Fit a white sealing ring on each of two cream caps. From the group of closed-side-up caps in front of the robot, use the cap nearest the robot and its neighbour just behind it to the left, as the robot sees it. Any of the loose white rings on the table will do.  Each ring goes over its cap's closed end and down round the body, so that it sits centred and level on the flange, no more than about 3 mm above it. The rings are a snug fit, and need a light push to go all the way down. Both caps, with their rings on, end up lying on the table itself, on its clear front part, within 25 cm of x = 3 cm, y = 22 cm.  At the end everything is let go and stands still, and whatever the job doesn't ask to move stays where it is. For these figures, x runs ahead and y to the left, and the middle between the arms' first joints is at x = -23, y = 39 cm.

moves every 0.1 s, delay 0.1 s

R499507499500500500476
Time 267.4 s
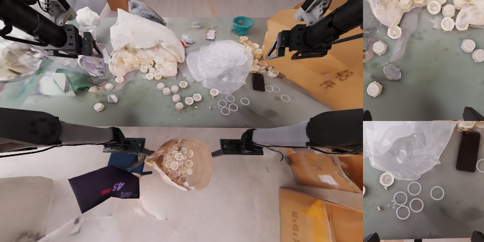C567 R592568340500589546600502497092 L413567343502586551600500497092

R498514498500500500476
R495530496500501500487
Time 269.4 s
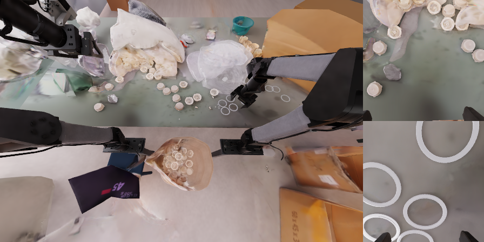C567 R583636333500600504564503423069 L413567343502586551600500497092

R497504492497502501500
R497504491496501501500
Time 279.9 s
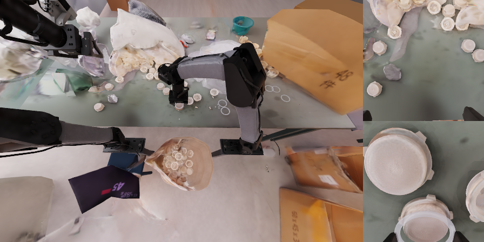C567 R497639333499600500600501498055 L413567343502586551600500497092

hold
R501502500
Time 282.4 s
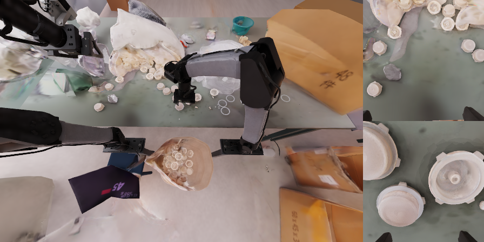C567 R512631331498600500600502491067 L413567343502586551600500497092

R594480493506503498500
R592490495507502498500
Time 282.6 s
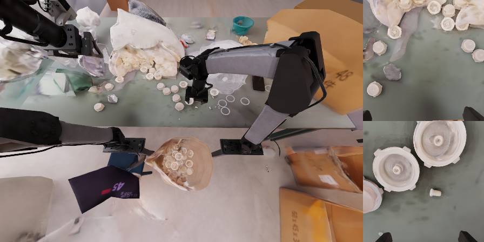C567 R528628328500600500599500486067 L413567343502586551600500497092

R585495498508501500500
R578497501510500501500
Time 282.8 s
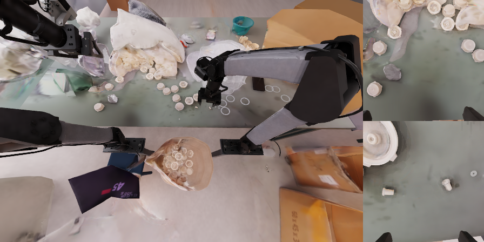C567 R544629326501600500598499481067 L413567343502586551600500497092

R566501503510498500500
R558505504510496500500
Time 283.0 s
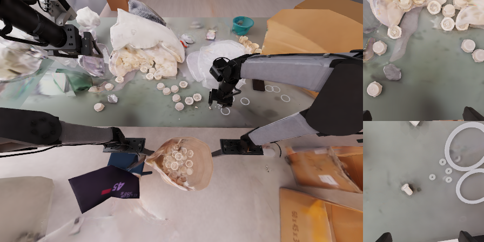C567 R556630324500600502597500477067 L413567343502586551600500497092

R544510506509495499500
R535513506509494499500
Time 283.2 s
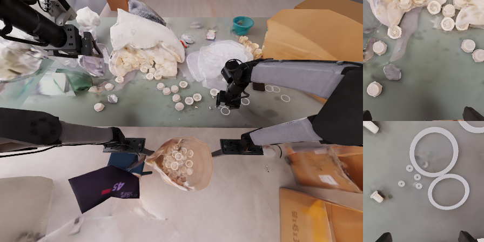C567 R564633323500600503597500475067 L413567343502586551600500497092

R520511509509494499500
R511509510509494499500
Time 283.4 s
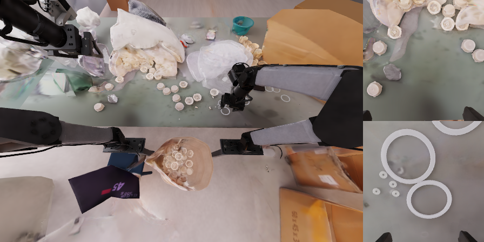C567 R568637322500600503597500476067 L413567343502586551600500497092

R505501513509495500500
R504497512508497499500
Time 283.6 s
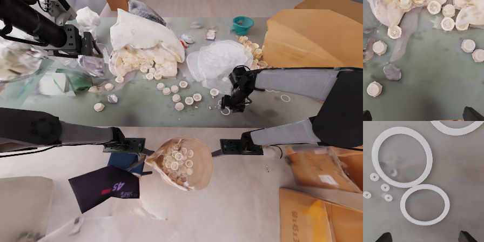C567 R569638323500600505598501479067 L413567343502586551600500497092

R504495510507498499500
R504495507506498499500
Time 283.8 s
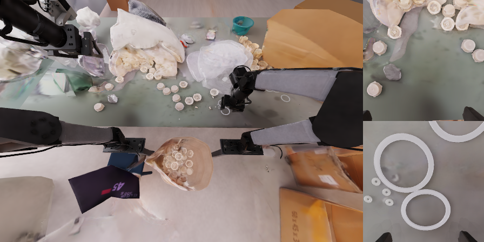C567 R569638324500600506598502479067 L413567343502586551600500497092

R504495506505498499500
R504494505505498499500
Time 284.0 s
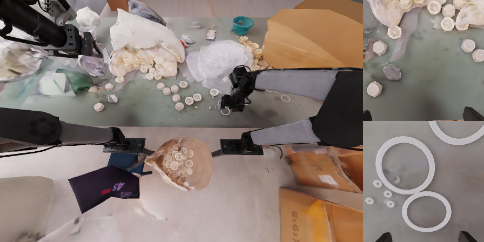C567 R569639324500600507598502479067 L413567343502586551600500497092

R504494505504498499500
R503495503503499499500
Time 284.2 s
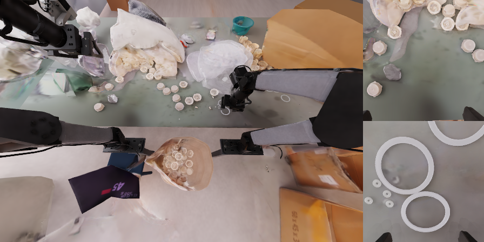C567 R569638324500600508598502480067 L413567343502586551600500497092

R502497502
hold
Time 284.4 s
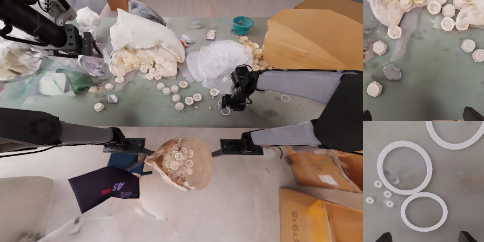C567 R570637325500600509598501481067 L413567343502586551600500497092

hold
hold
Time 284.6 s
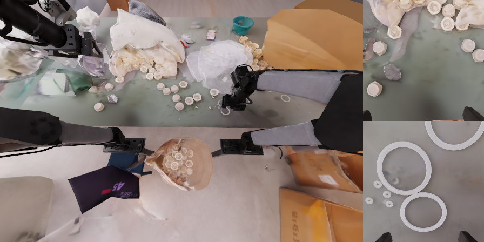C567 R570637325501600510598501481067 L413567343502586551600500497092

hold
R499505501
R499509502
R499512502
R499514501
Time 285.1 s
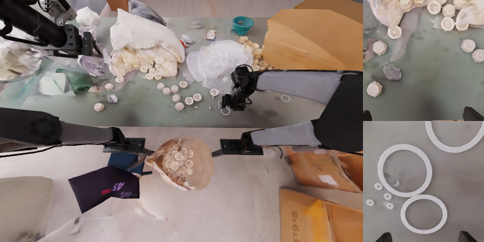C567 R569638325500599511598502481067 L413567343502586551600500497092

R499515501
R499516500
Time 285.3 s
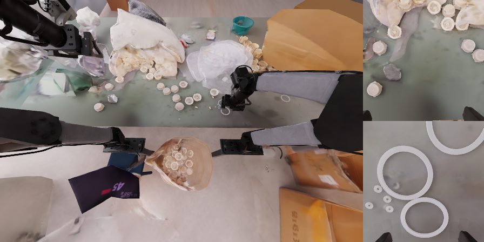C567 R569639326500599512598502481067 L413567343502586551600500497092

R499516499
R500515499
